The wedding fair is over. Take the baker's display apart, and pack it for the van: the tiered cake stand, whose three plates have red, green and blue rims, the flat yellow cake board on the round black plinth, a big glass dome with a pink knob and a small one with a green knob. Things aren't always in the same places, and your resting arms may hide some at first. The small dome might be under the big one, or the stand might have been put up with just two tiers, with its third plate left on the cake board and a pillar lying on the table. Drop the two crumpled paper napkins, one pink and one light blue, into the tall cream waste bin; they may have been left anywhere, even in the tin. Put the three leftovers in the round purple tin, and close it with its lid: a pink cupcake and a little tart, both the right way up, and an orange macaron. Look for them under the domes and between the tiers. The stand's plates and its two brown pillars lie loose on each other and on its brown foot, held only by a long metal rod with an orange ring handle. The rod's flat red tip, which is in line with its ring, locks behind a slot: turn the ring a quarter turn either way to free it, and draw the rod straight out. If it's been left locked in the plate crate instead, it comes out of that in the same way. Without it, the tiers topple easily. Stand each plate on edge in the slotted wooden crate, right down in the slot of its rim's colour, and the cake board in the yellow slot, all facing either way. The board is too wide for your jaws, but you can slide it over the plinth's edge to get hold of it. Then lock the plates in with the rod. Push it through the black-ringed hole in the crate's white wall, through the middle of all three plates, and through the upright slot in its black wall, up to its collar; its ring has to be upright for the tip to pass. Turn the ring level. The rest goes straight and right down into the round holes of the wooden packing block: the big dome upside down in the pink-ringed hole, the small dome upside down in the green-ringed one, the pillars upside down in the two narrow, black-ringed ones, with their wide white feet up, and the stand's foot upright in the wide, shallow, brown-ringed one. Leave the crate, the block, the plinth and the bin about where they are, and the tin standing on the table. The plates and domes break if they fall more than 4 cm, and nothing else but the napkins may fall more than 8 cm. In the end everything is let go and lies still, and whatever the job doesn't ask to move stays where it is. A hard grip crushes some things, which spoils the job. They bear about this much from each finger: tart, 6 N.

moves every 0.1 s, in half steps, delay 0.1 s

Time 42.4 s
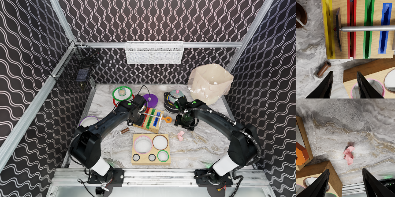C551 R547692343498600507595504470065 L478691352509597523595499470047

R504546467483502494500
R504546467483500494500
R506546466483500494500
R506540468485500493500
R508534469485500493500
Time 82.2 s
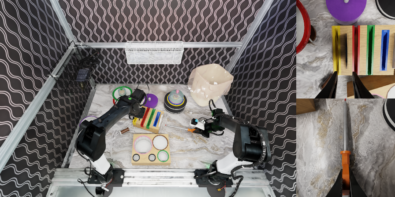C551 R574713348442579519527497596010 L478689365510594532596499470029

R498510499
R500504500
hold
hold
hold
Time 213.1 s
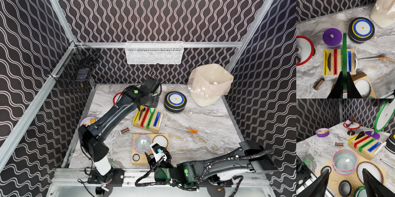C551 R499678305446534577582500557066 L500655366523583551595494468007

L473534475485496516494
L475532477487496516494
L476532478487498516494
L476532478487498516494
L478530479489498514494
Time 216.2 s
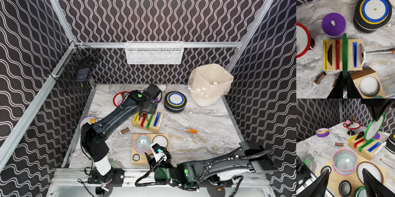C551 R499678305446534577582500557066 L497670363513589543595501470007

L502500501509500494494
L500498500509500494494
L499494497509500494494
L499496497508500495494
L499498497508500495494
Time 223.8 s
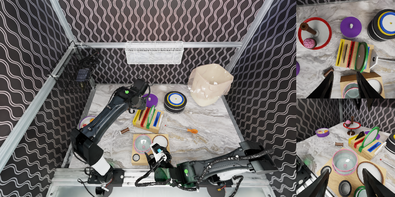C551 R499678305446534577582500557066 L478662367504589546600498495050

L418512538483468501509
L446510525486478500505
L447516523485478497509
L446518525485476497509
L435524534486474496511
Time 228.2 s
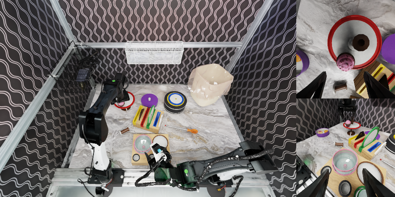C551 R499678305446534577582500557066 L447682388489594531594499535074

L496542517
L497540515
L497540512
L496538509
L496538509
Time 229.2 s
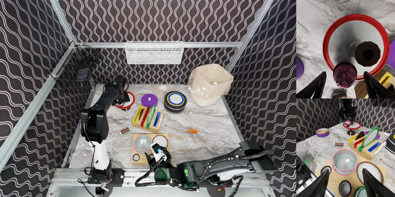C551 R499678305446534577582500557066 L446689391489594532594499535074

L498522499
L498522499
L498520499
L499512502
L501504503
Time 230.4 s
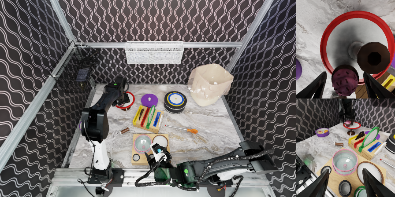C551 R499678305446534577582500557066 L445692391489594531594499535070

L500500500500500500494
L500500500500500500494
L501500498500500500494
L500500500500498500494
L500500500500500500494
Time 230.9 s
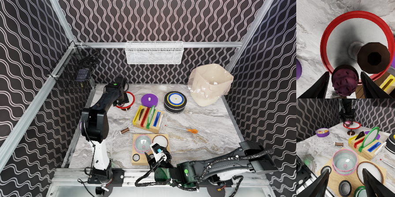C551 R499678305446534577582500557066 L445692391489594531594499535060

L500498500500500500495
L501500498
hold
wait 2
L500500500500500500495
L500500500500500500495
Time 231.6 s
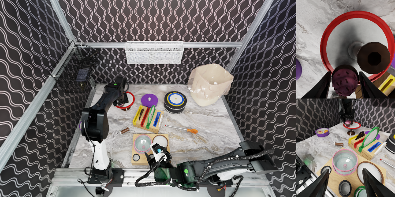C551 R499678305446534577582500557066 L445692391489594531594499535053

L500500500500500500494
L500500500500500500494
L500498500500500500494
L500500500500500500495
L500500500500500500495
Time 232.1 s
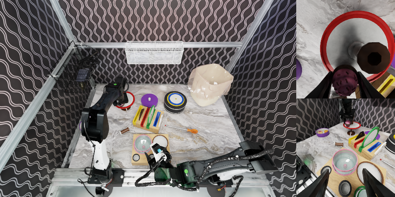C551 R499678305446534577582500557066 L445692391489594531594499535049

L500486500500500500507
L501474498
L501458498
L501444498
L505446489
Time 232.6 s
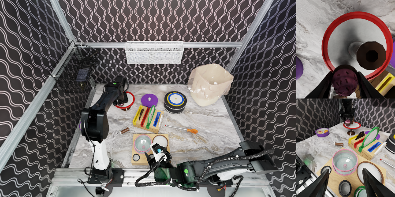C551 R499678305446534577582500557066 L446688391489594532594499535049

L509458475
L512464460499498502500
L511456453502496501500
L507450441503494502500
L499450435503490502500
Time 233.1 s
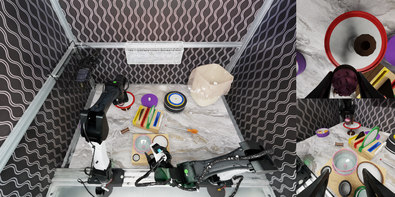C551 R499678305446534577582500557066 L447684386490595530593499536049

L485458431501486503500
L475466432500484504500
L462476433497480505500
L454480435498478503500
L440486438500476504500
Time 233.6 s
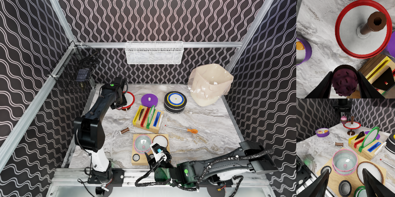C551 R499678305446534577582500557066 L445681375487595527590500544049

L426488438502474504500
L417494444504474505500
L416498453507474504500
L436496470509480504500
L436502478509484504500
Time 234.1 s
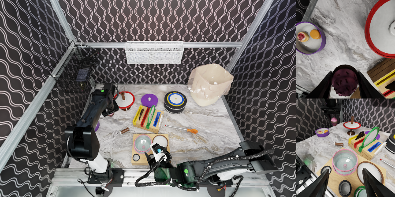C551 R499678305446534577582500557066 L431684363483596522581501559049

L431506482512484503500
L431506482511486505500
L428506482511488505500
L429508488512492503500
L431508489512492503500
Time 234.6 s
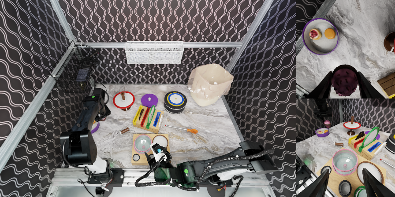C551 R499678305446534577582500557066 L417689358479596521573501568049

L429512492511496505500
L427510498511498505500
L437506502511500505500
L439504506509502504500
L447506509508506503500
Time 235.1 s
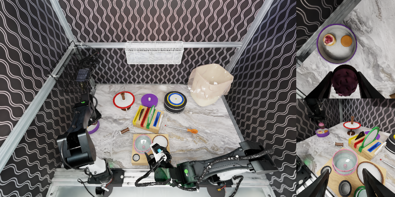C551 R499678305446534577582500557066 L403694355477595522568500573049

L452510507506506502500
L470510507502506501500
L478512508502508501500
L480512509502506501500
L480510506
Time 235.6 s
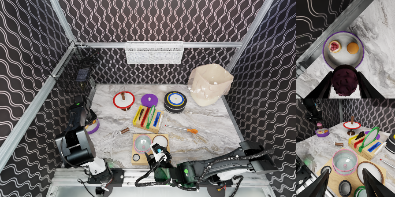C551 R499678305446534577582500557066 L396696356476594523568500573049

L487514506
L494514506
L496516507
L496518507
L494518506
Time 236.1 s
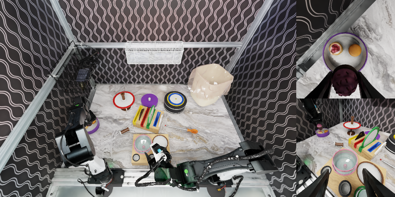C551 R499678305446534577582500557066 L395699356476595522569500573049

L494514506
L494508506
L493502507
L496500507
L495500504
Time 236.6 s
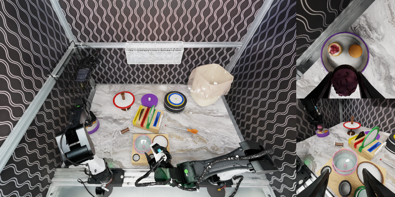C551 R499678305446534577582500557066 L395701356476594523569500573049

L495500504
L496500502
hold
hold
hold
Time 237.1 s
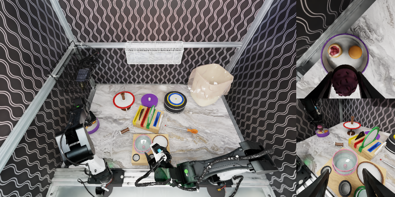C551 R499678305446534577582500557066 L394701356476594524569499572049

hold
L500516500
L500530500
L498542499
L497538501
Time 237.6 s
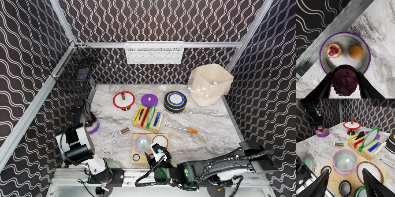C551 R499678305446534577582500557066 L395705355477595522570500572049

L496528507
L495520508
L496516509
L496516507
L496514507
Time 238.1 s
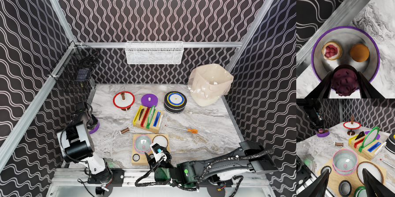C551 R499678305446534577582500557066 L394711355477595523570500572049

L497514505
L498514503
L498508503
L498502503
hold
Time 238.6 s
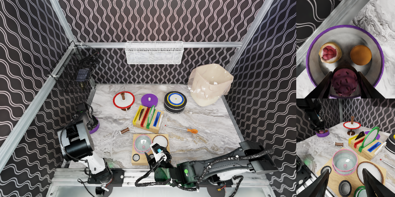C551 R499678305446534577582500557066 L394713356476594524570499572049

hold
hold
L500502500500500500514
L500502500500500500508
hold
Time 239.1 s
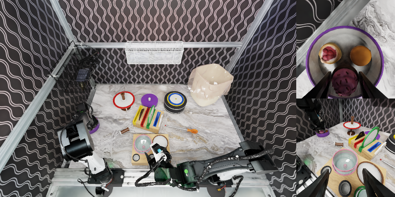C551 R499678305446534577582500557066 L394713356476594524570499572060

hold
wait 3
L499486502
L498472503
L498456503
L498438506
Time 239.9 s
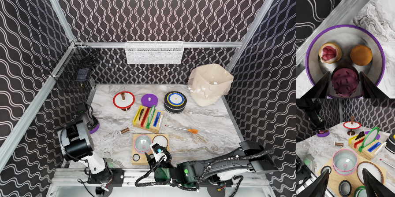C551 R499678305446534577582500557066 L394713355477595523569500572057

L498424506
L501418498
L507424493500500500500
L511434486
L521446482494500501500
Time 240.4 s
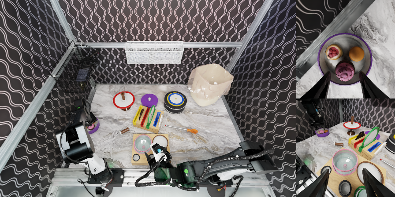C551 R499678305446534577582500557066 L394703356477594523569500572057

L529452481493498503500
L541448488496498509500
L549444494500496514500
L558442502506494520500
L559442507508490524500
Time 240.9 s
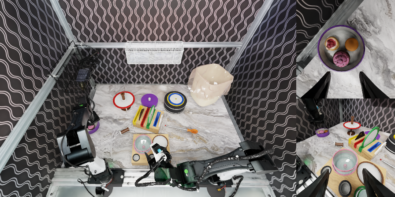C551 R499678305446534577582500557066 L402698355475594521571504570057

L565448513512486526500
L566452516513484528500
L546456513513484525500
L542452520515482524500
L544446528518482524500
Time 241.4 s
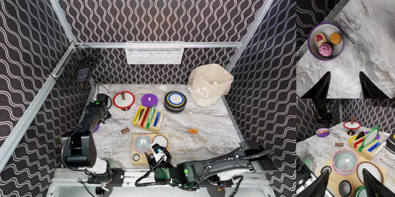C551 R499678305446534577582500557066 L417694359464590525570509571057

L551446535520484525500
L558454540515486521500
L554458537513486520500
L554458542511486519500
L534464524509488515500
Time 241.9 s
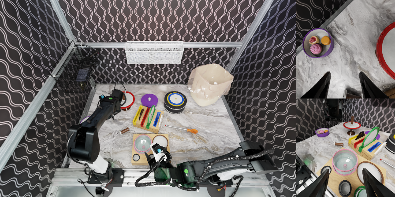C551 R499678305446534577582500557066 L432688369455583533568508573057

L533462526507488514500
L536462528507490512500
L548458540507490512500
L556458543507494512500
L551458542507494512500
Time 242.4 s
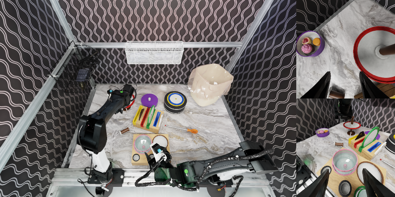C551 R499678305446534577582500557066 L443684380453581536566505575057

L535464530505494510500
L530462531507494512500
L526462533507494512500
L519464526507494512500
L515466524507496512500
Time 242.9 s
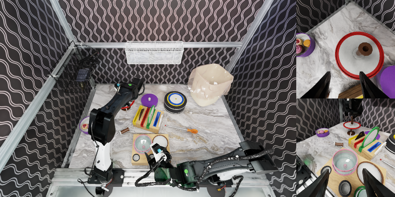C551 R499678305446534577582500557066 L452680390452578540565501576057

L510468518506496513500
L510466521507496512500
L507472512506496513500
L502474508504496512500
L498474506504498512500
